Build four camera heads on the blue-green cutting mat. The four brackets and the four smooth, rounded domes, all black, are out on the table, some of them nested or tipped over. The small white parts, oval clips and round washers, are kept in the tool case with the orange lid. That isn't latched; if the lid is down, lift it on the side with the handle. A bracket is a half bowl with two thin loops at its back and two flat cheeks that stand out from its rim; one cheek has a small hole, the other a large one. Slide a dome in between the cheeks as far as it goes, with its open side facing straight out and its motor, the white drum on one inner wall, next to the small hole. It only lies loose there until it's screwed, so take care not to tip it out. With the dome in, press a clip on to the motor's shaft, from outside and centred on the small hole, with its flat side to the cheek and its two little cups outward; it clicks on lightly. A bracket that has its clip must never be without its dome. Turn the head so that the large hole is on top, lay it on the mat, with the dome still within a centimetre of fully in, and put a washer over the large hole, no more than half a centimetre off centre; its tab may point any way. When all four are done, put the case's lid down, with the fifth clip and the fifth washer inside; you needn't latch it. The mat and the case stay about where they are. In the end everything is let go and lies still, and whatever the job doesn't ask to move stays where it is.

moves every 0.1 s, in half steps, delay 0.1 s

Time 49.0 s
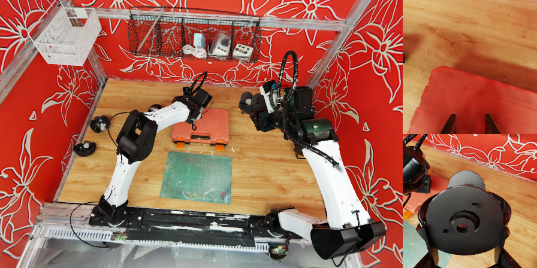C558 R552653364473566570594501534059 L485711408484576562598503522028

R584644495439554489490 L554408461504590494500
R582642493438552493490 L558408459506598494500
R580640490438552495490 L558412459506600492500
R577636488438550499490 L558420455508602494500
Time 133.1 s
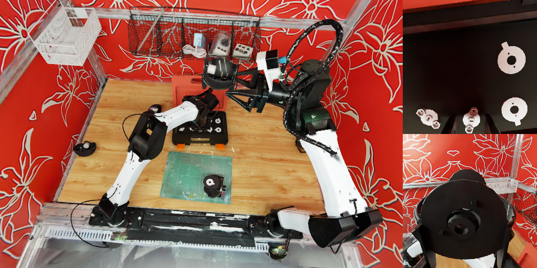C558 R516604351403497523522502597059 L501723396504595530599499490027

L504520498
L504520498
L502520498
L502520496
L502518496
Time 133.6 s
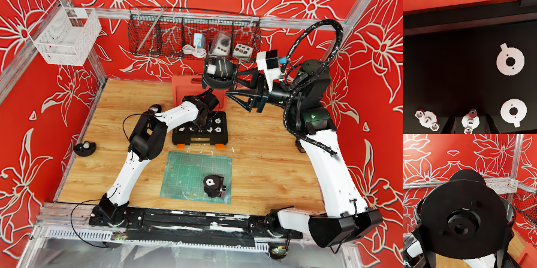C558 R516604351403497523522502597059 L501724396504595531599499489027

L502512498
L502504498498500500484
L502502498498500500484
L502502496498500500490
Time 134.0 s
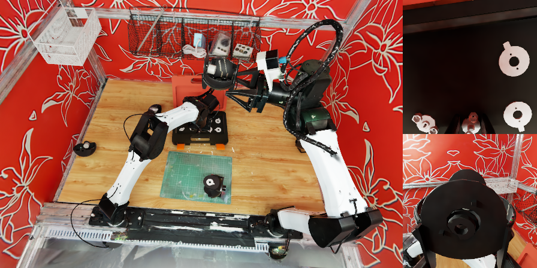C558 R516604351403497523522502597059 L501725396504595530599500489019

L502500496496500500495
L500496494496500500495
L498494492494500502495
L497480490494500502505
L495466490
L501444490494500498500
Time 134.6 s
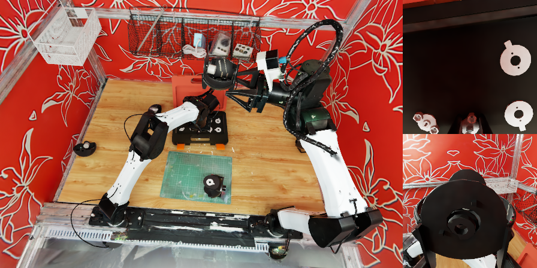C558 R516604351403497523522502597059 L501725396503596529599501488017

L507428490496500494500
L515406485493500484500
L517396475489500477500
L508362458482498463500
